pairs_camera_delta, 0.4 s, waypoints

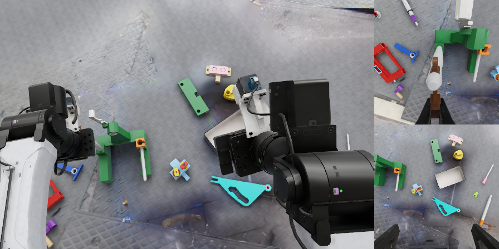R 109 28 481, -14 -10 99, 96 -26 11, 95. L -270 67 655, -9 24 97, 98 -14 13, 11. Camera 875, 0 -36 -93

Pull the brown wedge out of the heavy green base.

L: position x=-18 y=+28 z=-6 rotation rx=-5.6 ry=+1.5 rz=-0.6 grip=-11
